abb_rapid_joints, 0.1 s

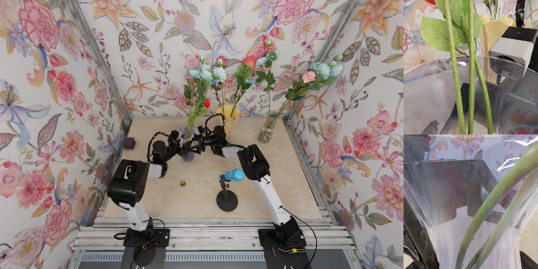R joints 30 151 106 53 -73 11, 434 134 128, -22 97 3, 97 22 -5, 75. L joints -10 104 40 58 32 0, 437 138 165, 74 -67 -5, -67 -74 4, 60. Camera -131 55 881, 64 0 -77, 0 -100 0
T_ROB_R: MoveAbsJ [29.5,150.9,105.9,53.3,-72.8,10.8], vmax, fine, tool0;
T_ROB_R: g_MoveTo 74.6;
T_ROB_L: MoveAbsJ [-9.6,103.6,40.4,58.4,32.4,-0.2], vmax, fine, tool0;
T_ROB_L: g_MoveTo 60.5;

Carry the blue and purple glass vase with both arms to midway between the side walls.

T_ROB_R: MoveAbsJ [29.5,147.1,106.6,49.1,-72.9,10.8], vmax, fine, tool0;
T_ROB_R: g_MoveTo 33.0;
T_ROB_L: MoveAbsJ [-9.4,98.0,43.4,50.4,32.5,-0.1], vmax, fine, tool0;
T_ROB_L: g_MoveTo 19.7;
